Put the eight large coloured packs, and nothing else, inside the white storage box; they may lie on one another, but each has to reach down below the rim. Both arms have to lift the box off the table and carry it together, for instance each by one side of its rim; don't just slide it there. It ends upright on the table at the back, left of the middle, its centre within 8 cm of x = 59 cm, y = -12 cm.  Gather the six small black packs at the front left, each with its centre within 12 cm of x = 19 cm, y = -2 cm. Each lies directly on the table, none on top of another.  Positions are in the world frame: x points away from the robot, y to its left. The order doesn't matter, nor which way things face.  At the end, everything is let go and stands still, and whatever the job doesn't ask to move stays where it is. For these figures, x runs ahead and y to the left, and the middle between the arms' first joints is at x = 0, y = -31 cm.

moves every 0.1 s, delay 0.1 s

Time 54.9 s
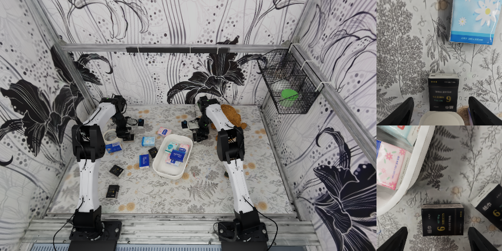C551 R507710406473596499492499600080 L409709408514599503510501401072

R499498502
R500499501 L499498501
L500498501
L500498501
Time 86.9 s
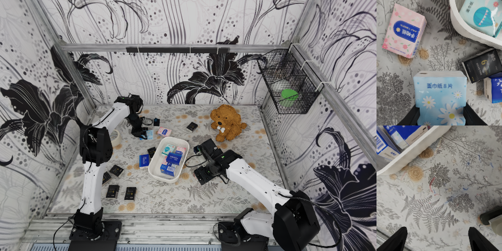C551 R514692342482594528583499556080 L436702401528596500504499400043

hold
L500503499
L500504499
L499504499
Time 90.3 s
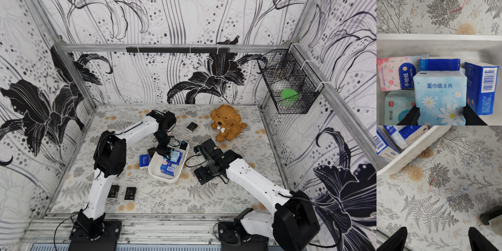C551 R514692342482594528583499556080 L472704370525595479470487405045

L504500497498500497512
L504499497498500497500
L503495497
L503491497
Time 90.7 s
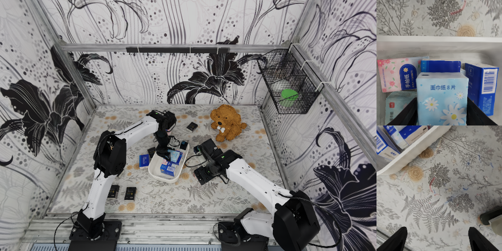C551 R514692342482594528583499556080 L472704370526594479470487405058

L502481497
L501470497
L494461498499498498500
L485458495499496498500
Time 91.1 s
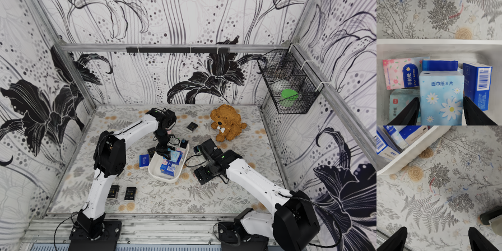C551 R514692342482594528583499556080 L473702370526594479470487405058

L470464493500491497520
L460467495503486496520
L456474496504483495511
L460484502506482494513
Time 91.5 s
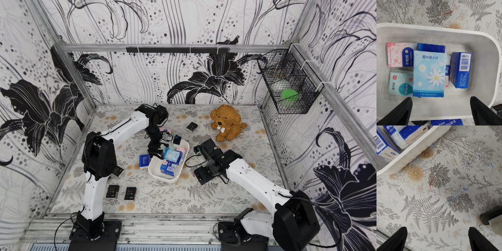C551 R514692342482594528583499556080 L463691368528594481479487403077

L463493505507482493513
L464503506507481493508
L464506507508481493500
L468512509509482493500
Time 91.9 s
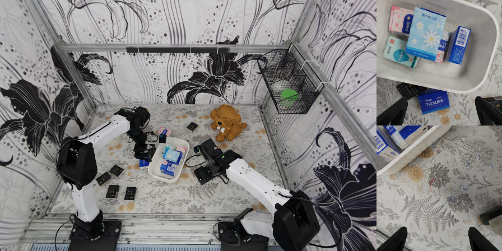C551 R514692342482594528583499556080 L448691365533594491498491400089

L473516510509484493500
L478517511509486494500
L486511512508490495500
L494510513507494495500
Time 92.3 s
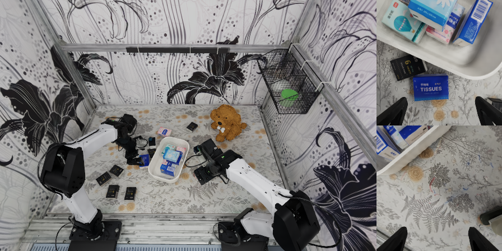C551 R514692342482594528583499556080 L438698364536593500514494401089

L499508513507496496500
L500510510505498496500
L500510507504498497500
L500508507503499497500
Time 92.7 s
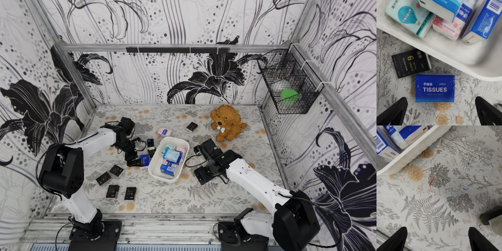C551 R514692342482594528583499556080 L436702366537593505518498402089

L500509506502499497500
L500509506502499497500
L499511504
L499510503
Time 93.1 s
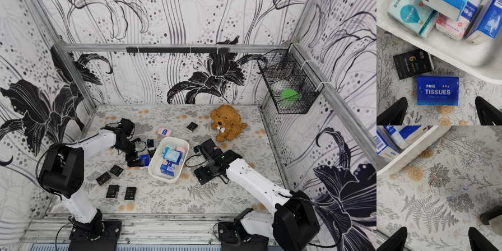C551 R514692342482594528583499556080 L436704367538592507518500402089

L500509503
L500508504
L500508502
L500508501
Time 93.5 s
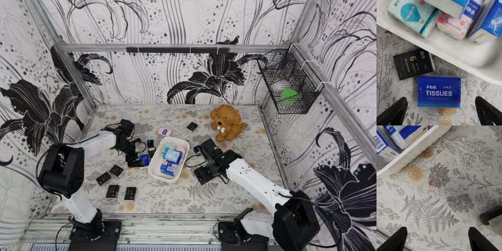C551 R514692342482594528583499556080 L436705367539592508518501402089

L500507501
L500506501
L500506501
L499506501
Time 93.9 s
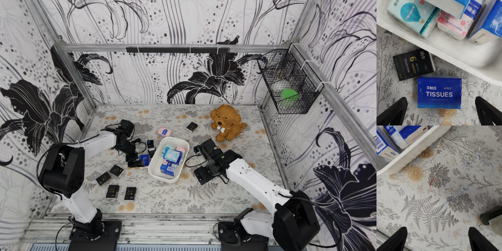C551 R514692342482594528583499556080 L436706368539592508518501402089

L499503500
hold
hold
hold
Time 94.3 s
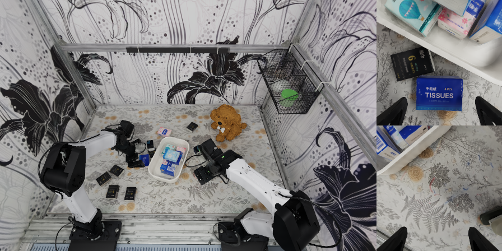C551 R514692342482594528583499556080 L436707368540591507519500402089

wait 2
L500501500
L500502500
L499509501500502501500
L498515502500504501500
L498520502500505501500
L498520501500505501500
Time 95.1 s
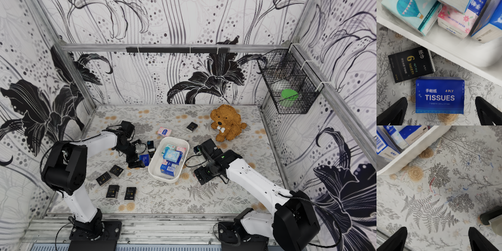C551 R514692342482594528583499556080 L436710368540591506518499402089

L499517501501505500500
L500515503502504500500
L500514503502503500500
L501513502502503500500
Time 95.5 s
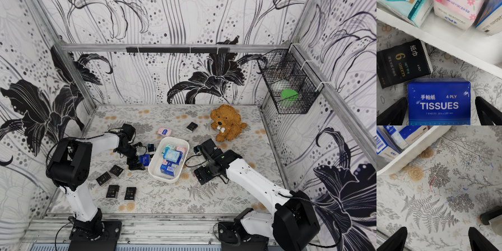C551 R514692342482594528583499556080 L435715368540592504515498401089

L501511502
L501510502
L501508502501502500463
L500508500500501500463
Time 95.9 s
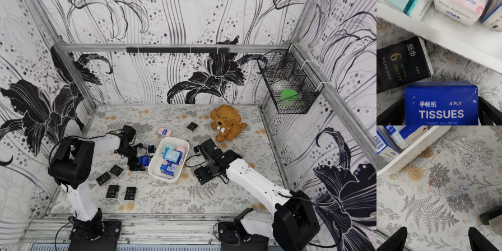C551 R514692342482594528583499556080 L436718368540591506514500401081

L499507499499501501479
L499506497499501501488
L499505497499501502488
L499504497499501502488
L499499497
L499495497
L499481497
L499467497
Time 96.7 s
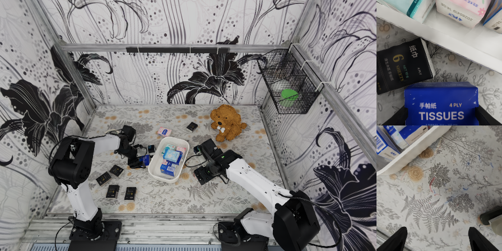C551 R514692342482594528583499556080 L436718369541591506514500401065

L500449499
L501436503503501501490
L501439502503501501490
L499451497
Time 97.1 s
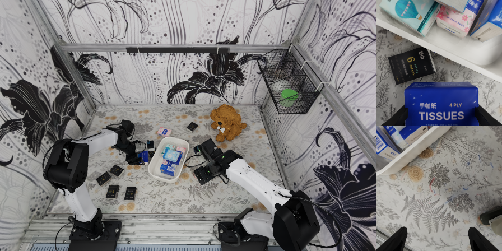C551 R514692342482594528583499556080 L436706369541591505514500401065

L498470492
L498481492
L498485495
L499485499
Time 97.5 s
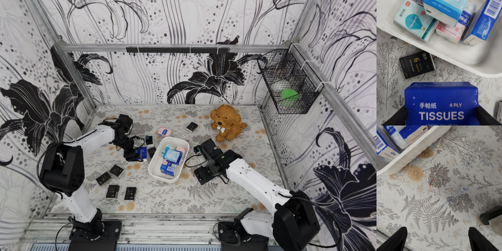C551 R514692342482594528583499556080 L436699368541591503514497401065

L500485502503501500490
L500485503504502500490
L500485504504502500490
L500485504504501500490
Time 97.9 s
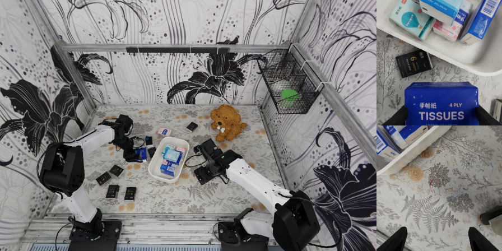C551 R514692342482594528583499556080 L436699367540592502514496401065

L500487504504501500490
L500491502503501500490
L499497500
hold
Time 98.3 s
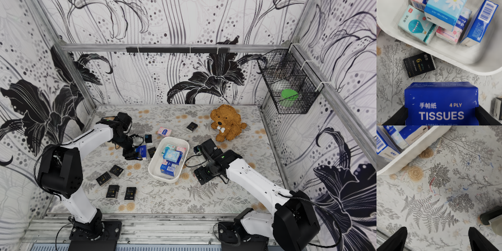C551 R514692342482594528583499556080 L436695368541591505513499401065

hold
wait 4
L504500502
L508499504499501501490
L518495509497497503490
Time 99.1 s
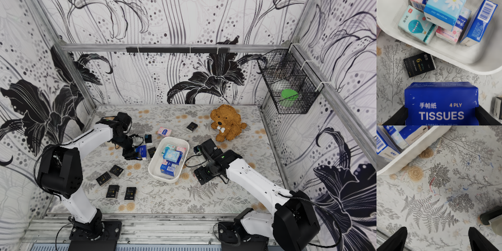C551 R514692342482594528583499556080 L436695368541591505513500401065

L527493514494493504490
L531497513490486506490
L528501509487479508490
L522504506486474509490
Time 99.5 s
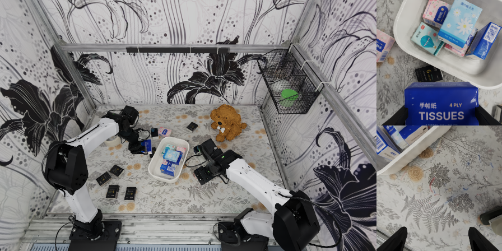C551 R514692342482594528583499556080 L444690374539592506518500402065

L519505506486471510490
L518506506487470510490
L518508507488470510490
L519510507490469510490
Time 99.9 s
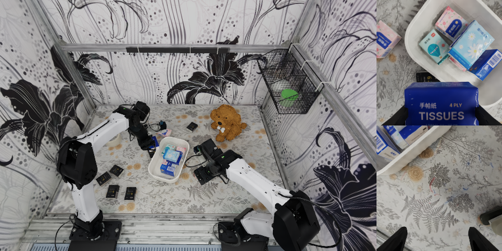C551 R514692342482594528583499556080 L451688377531595506540493409065

L519512507491469510490
L519514507492468509490
L518516508493468509490
L517517508494468509490
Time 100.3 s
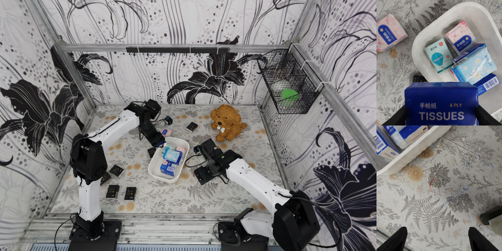C551 R514692342482594528583499556080 L458688380523597507563491423065

L518518509496468509490
L518519509497468508490
L518519509498468508490
L519530510499470507490
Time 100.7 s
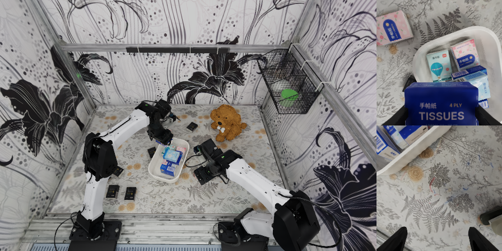C551 R514692342482594528583499556080 L465690383515598510582493444065

L520539511499473507490
L518543509499477506490
L513544509500484505490
L508541507502490504490
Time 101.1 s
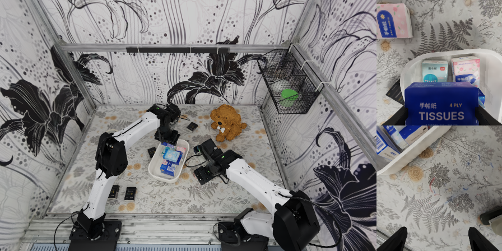C551 R514692342482594528583499556080 L471698385508599510593496464065

L505533506502494503490
L503531504501496503490
L503526503501497503490
L502524501501498503490
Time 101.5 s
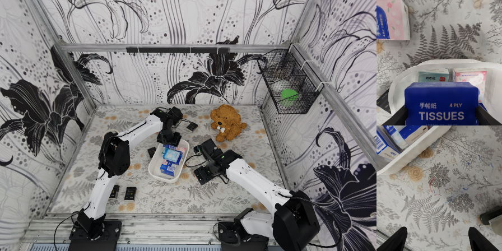C551 R514692342482594528583499556080 L472703386508599512595497469065

L501522499500498503516
L501519499499499503516
L501515499500499503513
L502513499500499503500
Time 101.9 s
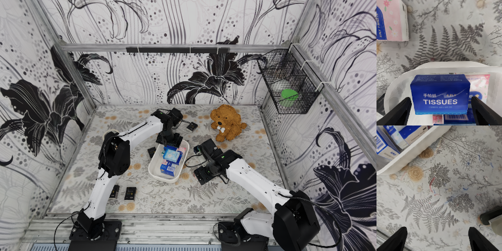C551 R514692342482594528583499556080 L472705387508599513595497469079

L501509499500499503500
L500505499499499503500
L499496501499498503500
L499486503499498503500
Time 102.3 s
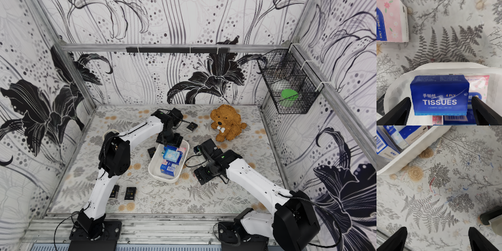C551 R514692342482594528583499556080 L472705387507599513595497469080

L492478517501498499500
L485475529502498496500
L478485537503500494510
L475497541504502492510
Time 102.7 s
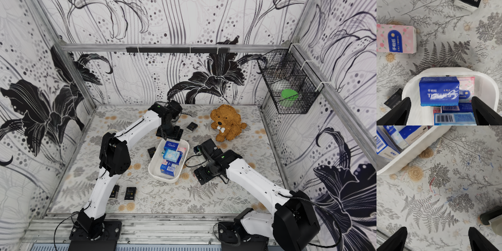C551 R514692342482594528583499556080 L472694393512597519595494471082

L480507535503505492506
L489515536506508491500
L495520535508509490500
L497523534508509491500
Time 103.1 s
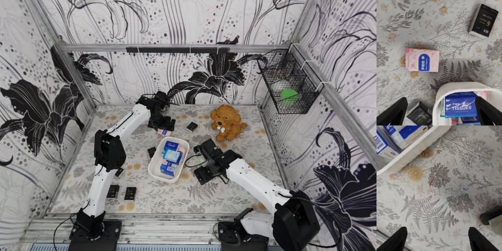C551 R514692342482594528583499556080 L463692405520595525595488470089

L498520529507507492500
L501515526507505494500
L503518520505504495500
L503522516503503497500
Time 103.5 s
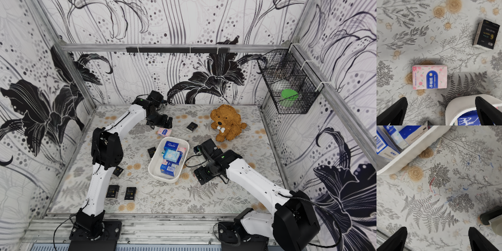C551 R514692342482594528583499556080 L461695413527591530592484465089

L501525513501503498500
L499524512
L499521510
L500519509500501499500
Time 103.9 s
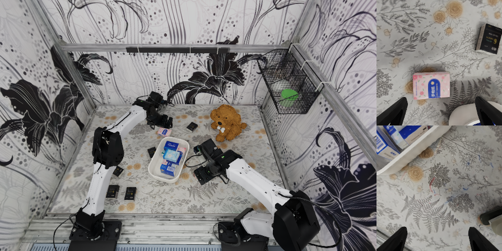C551 R514692342482594528583499556080 L461698416529591531592484464089

L501517508
L502515509
L501515508
L500516505
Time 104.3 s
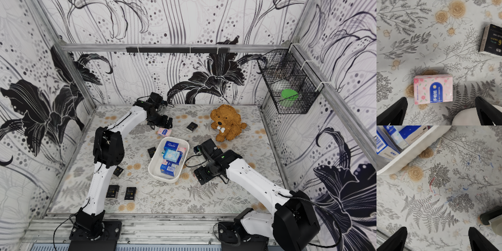C551 R514692342482594528583499556080 L461700417529590532592484463089

L500515504
L500514503
L501514503
L501514503
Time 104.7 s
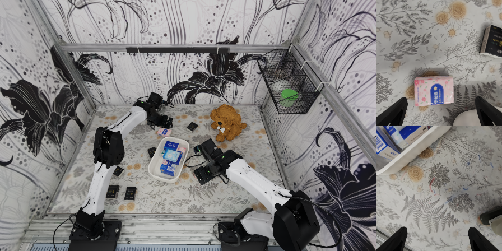C551 R514692342482594528583499556080 L461700418529590533592484463089

L500513502
L500509501
L500503500
hold
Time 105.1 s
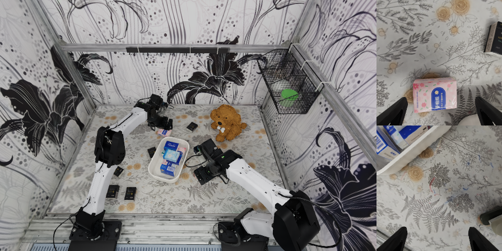C551 R514692342482594528583499556080 L460704418529590531591483463089

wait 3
L500500500
L500501500
L500508500
L500515500
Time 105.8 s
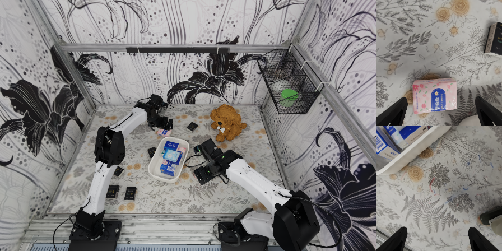C551 R514692342482594528583499556080 L461705419530590531591483463089

L500519500
L501517502501499499500
L502515504
L502515504
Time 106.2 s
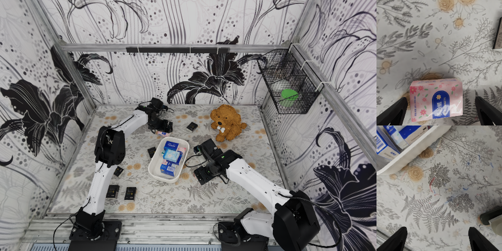C551 R514692342482594528583499556080 L460710418529591530591483463089

L502513504
L502513504
L502514503
L501514502
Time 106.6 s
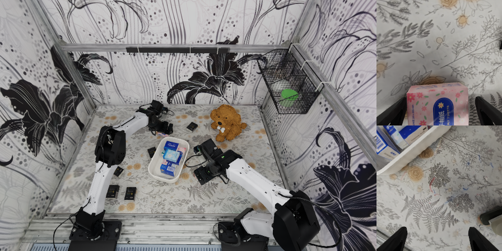C551 R514692342482594528583499556080 L460714418530590532591483463089

L501514501
L501514501
L501515500
L500518498
